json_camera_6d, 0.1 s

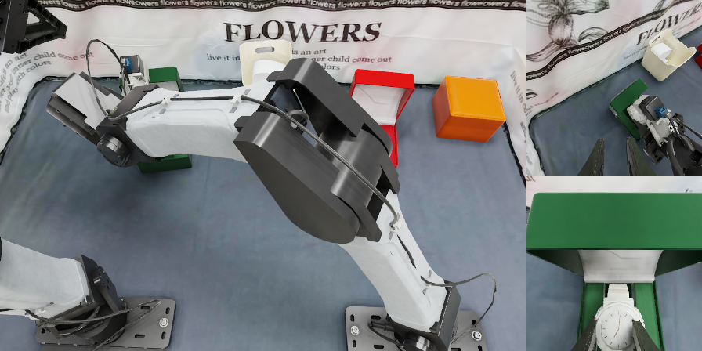R -197 -90 659, -8 -27 96, 99 -11 5, 29. L -278 -196 487, 39 -14 91, 84 46 -29, 22. Camera 607, -1 -51 -86
{"right": {"position": [-0.197, -0.090, 0.659], "rotation": [-0.095, -0.955, -0.282, 0.992, -0.114, 0.054], "gripper": 0.029}, "left": {"position": [-0.278, -0.196, 0.487], "rotation": [0.377, -0.875, -0.303, 0.838, 0.461, -0.291], "gripper": 0.022}}

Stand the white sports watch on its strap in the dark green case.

{"right": {"position": [-0.189, -0.073, 0.681], "rotation": [-0.096, -0.957, -0.273, 0.994, -0.107, 0.027], "gripper": 0.025}, "left": {"position": [-0.278, -0.196, 0.487], "rotation": [0.377, -0.875, -0.303, 0.838, 0.461, -0.291], "gripper": 0.023}}
